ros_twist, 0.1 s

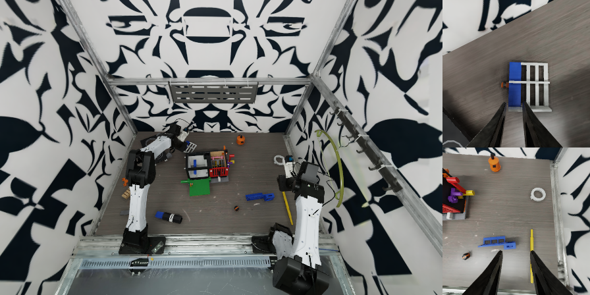R 237 -350 208, 62 3 -79, 7 -100 1, 43. L 570 198 52, 51 -8 -86, -41 -90 -16, 29. Camera -129 -46 891, 63 -2 -77, -1 -100 1

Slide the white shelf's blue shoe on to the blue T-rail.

right_twist: {linear: {x: 0.000, y: 0.000, z: 0.000}, angular: {x: 0.00, y: 0.00, z: 0.00}}
right_gripper: {position: 0.043}
left_twist: {linear: {x: 0.019, y: -0.006, z: -0.024}, angular: {x: -0.07, y: 0.01, z: 0.06}}
left_gripper: {position: 0.029}
